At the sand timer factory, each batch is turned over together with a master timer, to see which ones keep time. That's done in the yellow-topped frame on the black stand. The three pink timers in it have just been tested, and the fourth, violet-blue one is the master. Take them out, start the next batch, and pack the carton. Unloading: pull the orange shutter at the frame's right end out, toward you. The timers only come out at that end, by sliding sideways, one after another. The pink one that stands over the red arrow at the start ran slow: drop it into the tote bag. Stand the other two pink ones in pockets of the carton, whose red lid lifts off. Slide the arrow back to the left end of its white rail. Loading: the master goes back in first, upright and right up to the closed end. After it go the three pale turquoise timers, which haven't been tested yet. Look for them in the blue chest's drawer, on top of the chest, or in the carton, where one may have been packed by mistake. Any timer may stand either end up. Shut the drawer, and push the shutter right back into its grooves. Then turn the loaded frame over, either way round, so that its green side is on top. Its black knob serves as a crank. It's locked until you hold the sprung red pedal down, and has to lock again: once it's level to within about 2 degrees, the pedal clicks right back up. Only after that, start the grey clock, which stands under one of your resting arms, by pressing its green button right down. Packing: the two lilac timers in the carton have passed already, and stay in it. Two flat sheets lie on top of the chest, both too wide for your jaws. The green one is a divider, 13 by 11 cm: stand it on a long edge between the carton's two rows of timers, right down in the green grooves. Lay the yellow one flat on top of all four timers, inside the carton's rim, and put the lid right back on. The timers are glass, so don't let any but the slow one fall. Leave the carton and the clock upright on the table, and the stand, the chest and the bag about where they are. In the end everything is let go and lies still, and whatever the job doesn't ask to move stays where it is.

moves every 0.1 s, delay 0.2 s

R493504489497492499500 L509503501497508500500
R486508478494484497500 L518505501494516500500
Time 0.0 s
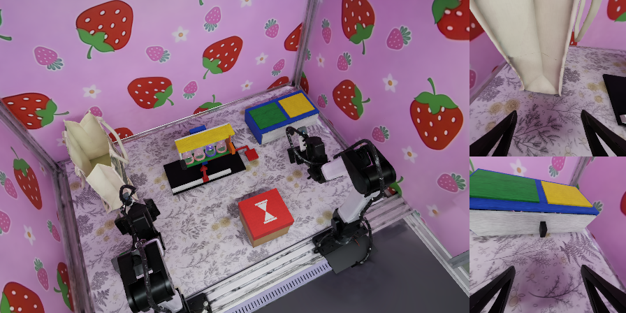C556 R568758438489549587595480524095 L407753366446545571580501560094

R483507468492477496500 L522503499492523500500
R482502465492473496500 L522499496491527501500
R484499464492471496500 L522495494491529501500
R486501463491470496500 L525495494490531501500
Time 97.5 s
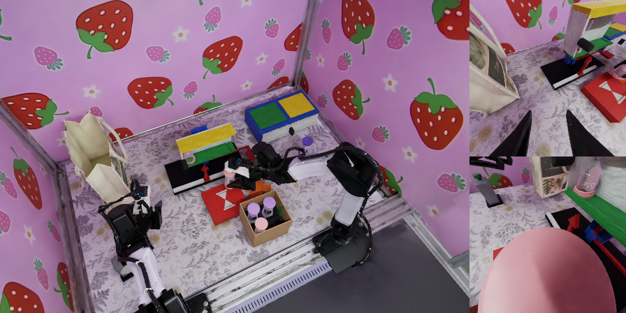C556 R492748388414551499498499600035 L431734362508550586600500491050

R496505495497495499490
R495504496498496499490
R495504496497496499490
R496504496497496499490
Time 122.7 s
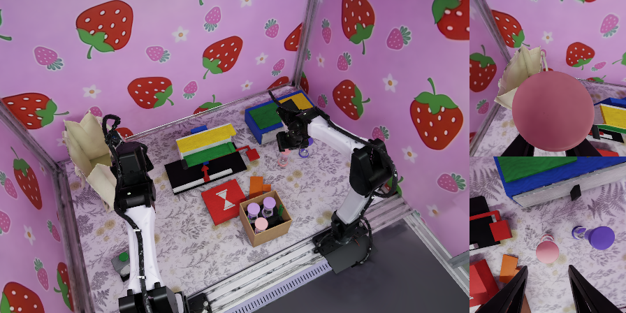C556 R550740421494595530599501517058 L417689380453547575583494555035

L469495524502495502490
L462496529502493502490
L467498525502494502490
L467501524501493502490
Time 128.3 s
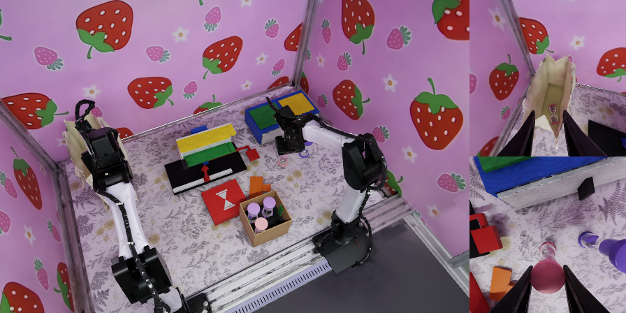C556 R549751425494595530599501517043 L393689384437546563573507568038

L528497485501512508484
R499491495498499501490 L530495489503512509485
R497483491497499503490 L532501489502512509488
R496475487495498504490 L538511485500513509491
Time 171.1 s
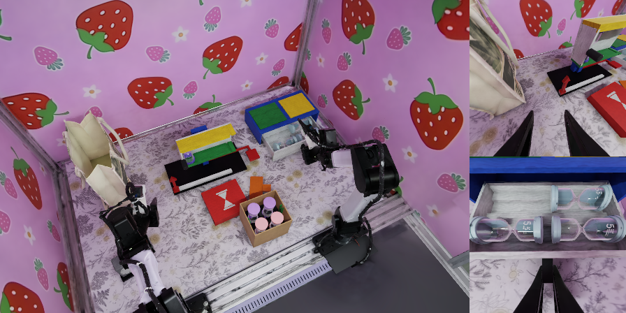C556 R572765434471572563591501542012 L428732364500542591600500500044

R506494487
R506494488
R506494488501500501490
R506494488
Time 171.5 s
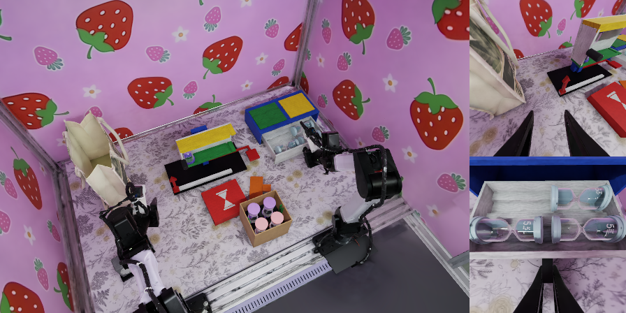C556 R574765431471572563591501542012 L428732364500542591600500500044

R504494491
R503494493
R502494496
R502494496
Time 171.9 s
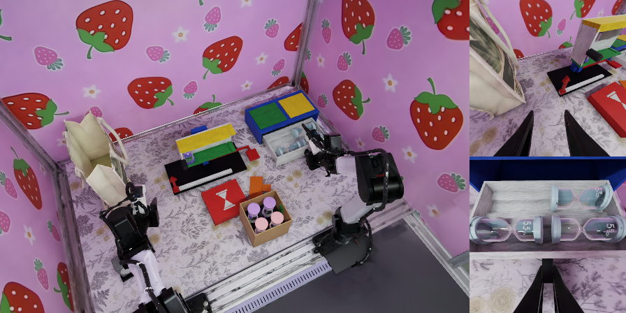C556 R575765428471572563591501542012 L428732364500542591600500500044

R502494496
R502494496
R501494498
R500494501
R499495503
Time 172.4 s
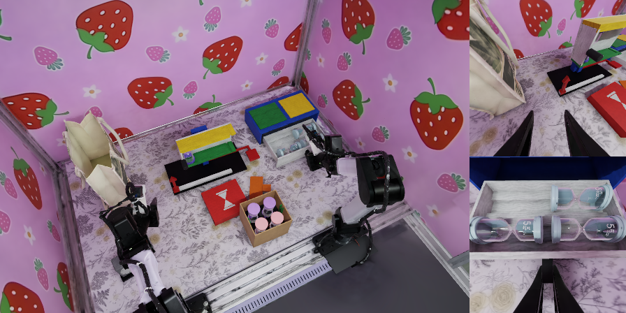C556 R575765427471572563591501541012 L428732364500542591600500500044

R499495503
R499495503
R499495503
R499496503
R499496504
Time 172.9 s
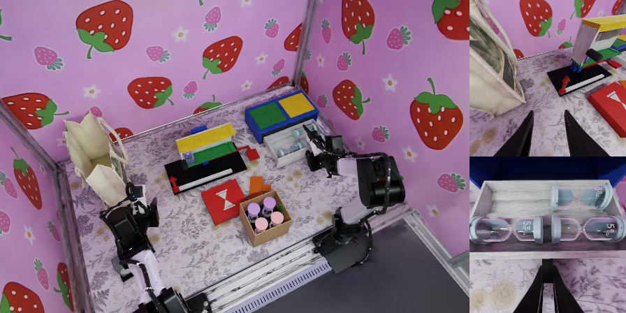C556 R576765426471573562591501541012 L428732364500542591600500500044

R499496504
R498496503
R498496504
R498496503502500501521
R498496503502500501521
R499497503502500500517
R502509496496500498500
R503515493494500497500
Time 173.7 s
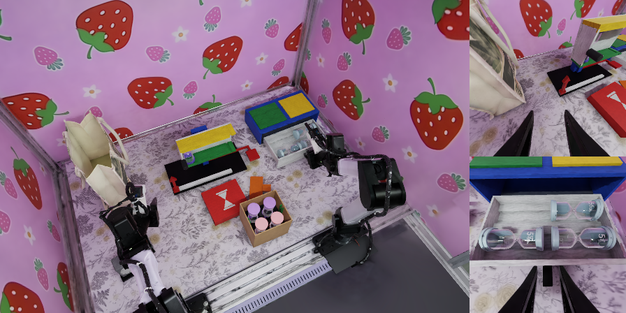C556 R575760429469567567591501542031 L428732364500542591600500500045

R503515493494500497500
R506510479491499496500
R509504465489497496500
R510498459488496496500
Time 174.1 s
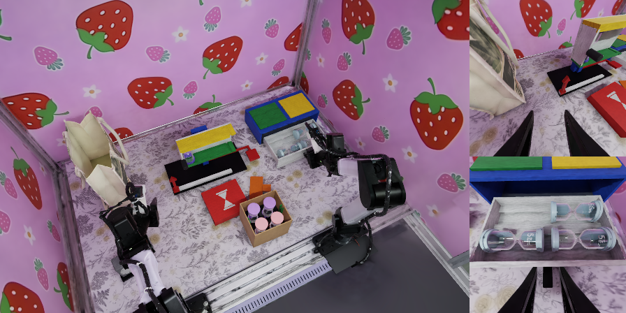C556 R575761428468568566591502542032 L428732364500542591600500500045

R510492459490492494512
R509494459489487492512
R507494465489482489507
R505493472489478487500
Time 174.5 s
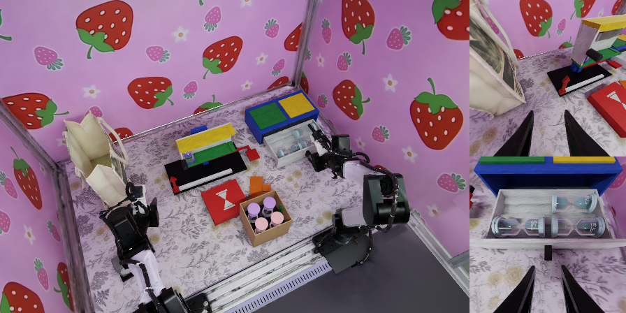C556 R578757421469572562590500544040 L428732364500542591600500500045

R500493477488476486500
R498494478487476485500
R495493480486476485500
R493491481485477485500
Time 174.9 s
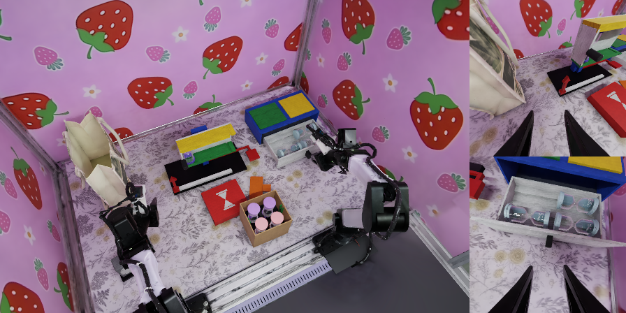C556 R580751418469579553581492558043 L428732364500542591600500500045

R491489484485476484500
R489487487485476483500
R488487489485477483500
R487488490485477482500
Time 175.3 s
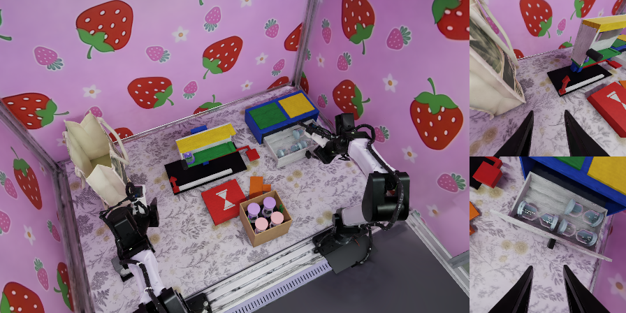C556 R578743419470586541565487575043 L428732364500542591600500500045

R487489492486477482500
R487491493486477482500
R488494495486476482500
R488497496486476481500
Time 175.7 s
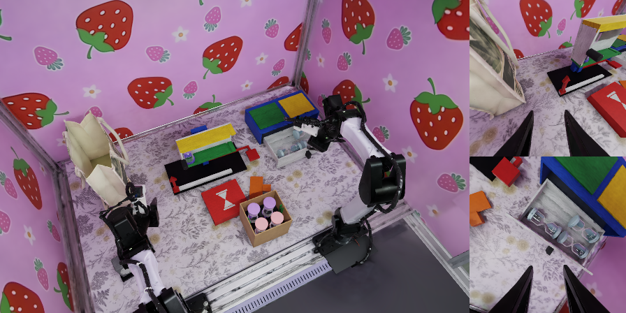C556 R571736424475592529545485588043 L428732364500542591600500500045

R490502497487476481500
R491505497487476480500
R494510497488476480500
R495513497488476480500
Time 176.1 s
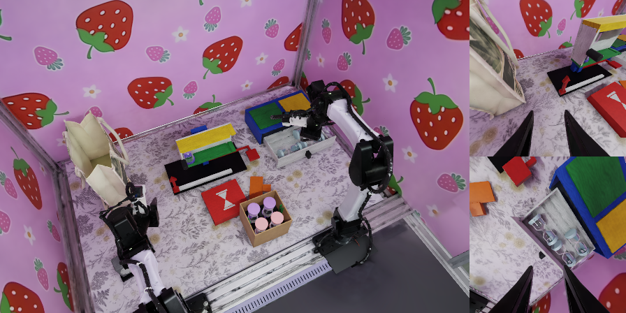C556 R564732430483597519521484596043 L428732364500542591600500500045

R498520496488476480500
R499523497489476480500
R502528497489476479500
R503531497490476480500
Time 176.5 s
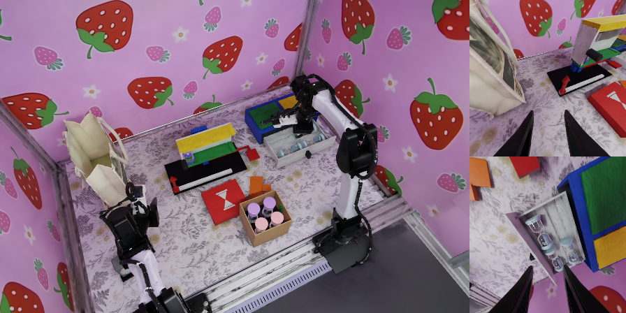C556 R559735436495599512498487599043 L428732364500542591600500500045

R505523493491482484500
R507522490491485486500
R506519491492487488500
R505520491492488488500
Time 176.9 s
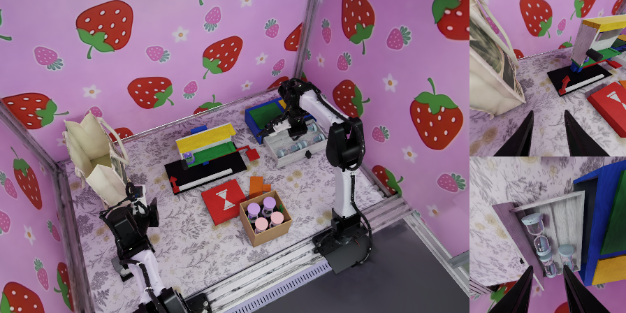C556 R558743438507599508478494597043 L428732364500542591600500500045

R504521491492489489500
R504515490493492491500
R505512490493493492500
R505512489493493493500
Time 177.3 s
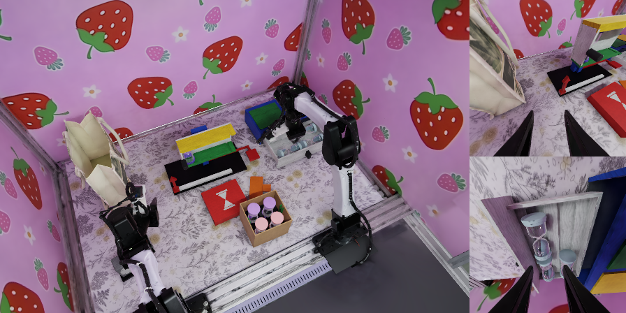C556 R558748439513599505469499595043 L428732364500542591600500500045

R505513489493493492500
R505514488493493492500
R505515487492493492500
R506516487492493492500
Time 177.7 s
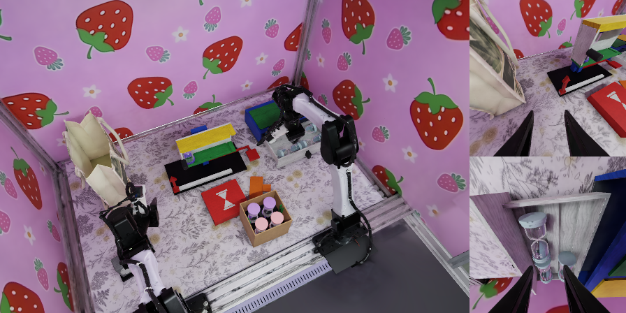C556 R558750439516599505466500594043 L428732364500542591600500500045

R507514486492494492500
R507511485492495493500
R507509484492496494500
R506509484492497494500
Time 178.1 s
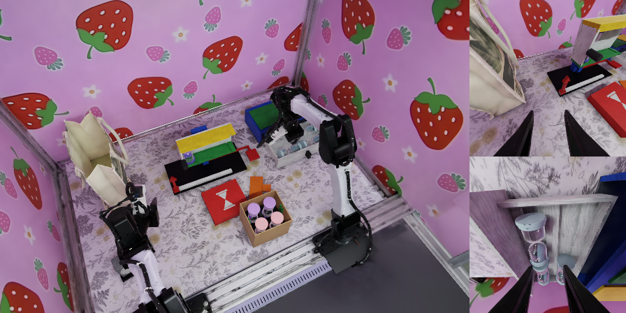C556 R557752440517598506463501593043 L428732364500542591600500500045

R506509484492497494500
R506509484492497494500
R507508484492497494500
R507505487494498496500
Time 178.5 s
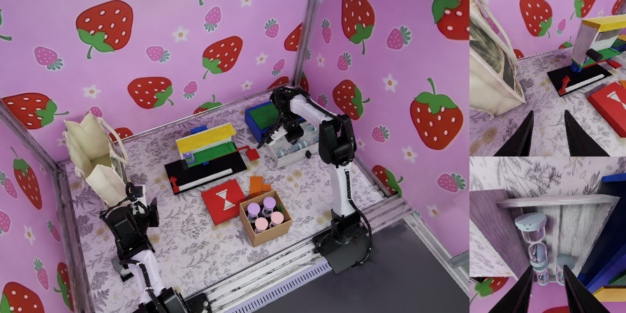C556 R557753440518598505462502592043 L428732364500542591600500500045

R505502491496499497500
R503500496
R501499499
hold
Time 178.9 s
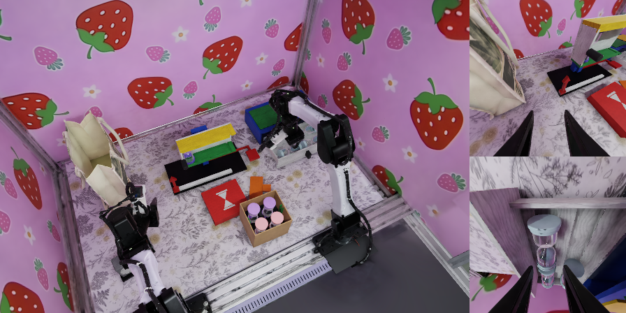C556 R559755436522597500460509591043 L428732364500542591600500500045

hold
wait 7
R500512507503500502500
R500524512505499503500
R505534508504499502500
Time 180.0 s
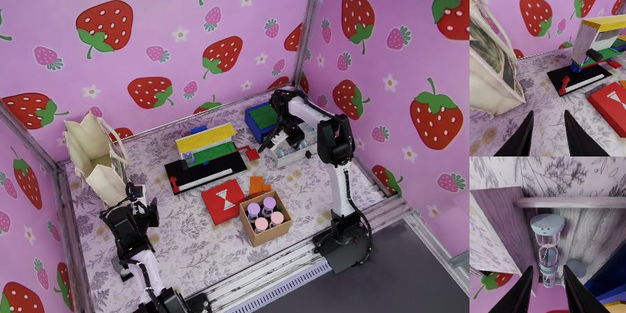C556 R559755436523597499460510591043 L428732364500542591600500500045

R508537503501499501500
R507525501500500500500
R507514502
R505505502
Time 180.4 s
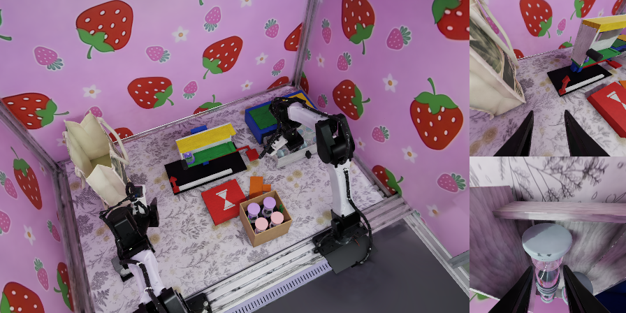C556 R560764435523597500458510590043 L428732364500542591600500500045

R505502502
R505501502
R505501502
R505501502501501500492
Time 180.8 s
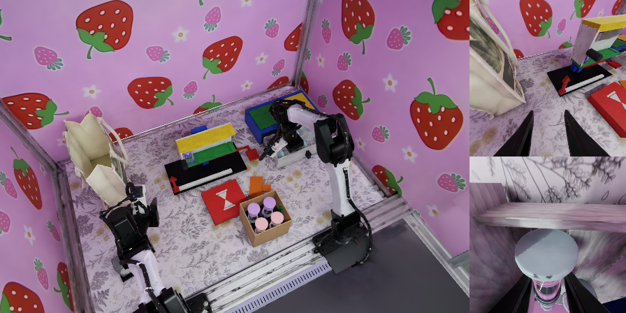C556 R560766435523597499458510590043 L428732364500542591600500500045

R505501502501501500492
R505501501500501500484
R505500500500501500484
R505500500500501500484
R504500500500501500492
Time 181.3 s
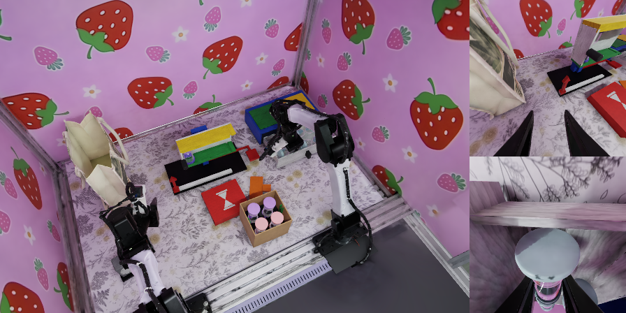C556 R560766436523597500458510590035 L428732364500542591600500500045

R503500500500501500492
R500481492497502499492
R498461485494503499490
R489447487496508505490
